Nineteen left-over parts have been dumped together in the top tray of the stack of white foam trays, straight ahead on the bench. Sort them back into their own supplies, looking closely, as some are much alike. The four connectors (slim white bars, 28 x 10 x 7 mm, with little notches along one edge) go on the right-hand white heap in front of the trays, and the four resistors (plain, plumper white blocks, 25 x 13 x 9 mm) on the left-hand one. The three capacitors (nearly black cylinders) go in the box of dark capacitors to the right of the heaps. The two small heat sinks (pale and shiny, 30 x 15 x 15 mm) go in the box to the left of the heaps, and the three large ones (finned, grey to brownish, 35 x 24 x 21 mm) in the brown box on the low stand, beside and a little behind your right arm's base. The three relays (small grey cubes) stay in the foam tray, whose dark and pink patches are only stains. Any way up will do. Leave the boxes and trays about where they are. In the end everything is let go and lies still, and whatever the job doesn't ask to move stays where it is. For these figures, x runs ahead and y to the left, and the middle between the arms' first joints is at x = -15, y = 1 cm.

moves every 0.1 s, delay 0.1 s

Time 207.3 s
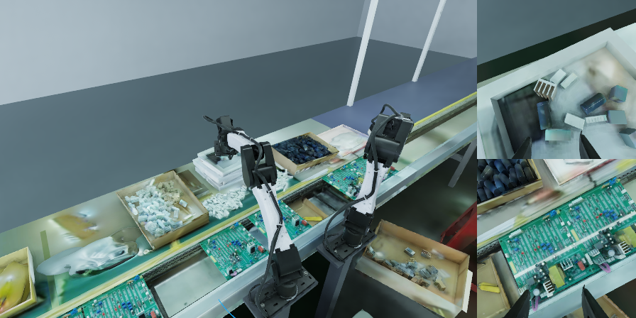C534 R637669501484583554598505521047 L483676518485572568598501520044

R417481531512463502500
R418481532512464503500
R421481534512466504500
R421481534511467505500
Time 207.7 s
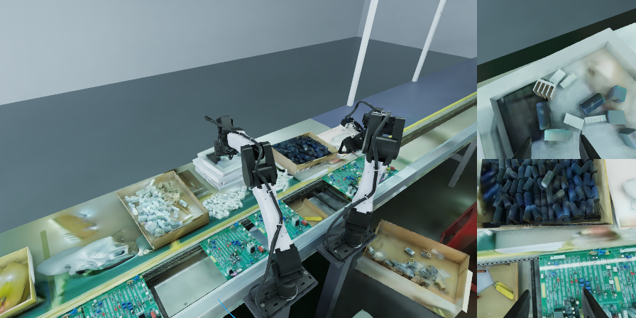C534 R611668510463579549583505555047 L483676518485572568598501520044

R420479532511468505500
R419478530511469506500
R419478527510470506500
R419479524508472507500
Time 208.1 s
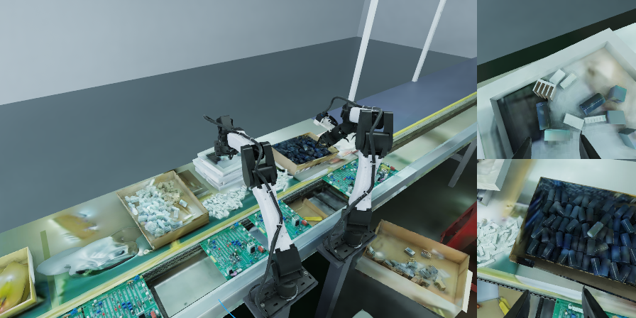C534 R586665522446574540562503579047 L483676518485572568598501520044

R419479523508473507500
R427480519507477506500
R436481516506480506500
R454483510505486505500
